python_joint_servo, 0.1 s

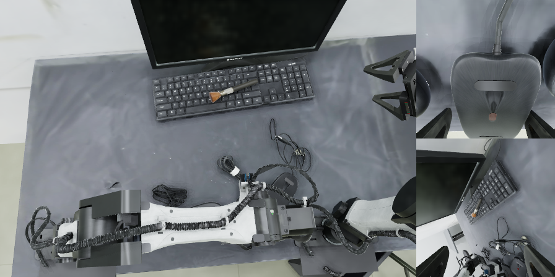R joints -38 88 77 -78 -50 2, 287 -370 208, 48 59 -65, -41 -50 -76, 84. L joints -88 122 93 -61 1 -88, 13 -95 31, -1 -1 -100, 0 -100 1, 82. Camera -16 -2 821, 31 -1 -95, -5 -100 0
right.servo_j([-0.667, 1.527, 1.337, -1.365, -0.868, 0.032])
right.gripper.move(0.084)
left.servo_j([-1.534, 2.123, 1.622, -1.058, 0.010, -1.537])
left.gripper.move(0.082)

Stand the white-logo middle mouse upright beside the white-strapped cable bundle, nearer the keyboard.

left.servo_j([-1.539, 2.167, 1.653, -1.066, 0.007, -1.533])
left.gripper.move(0.083)
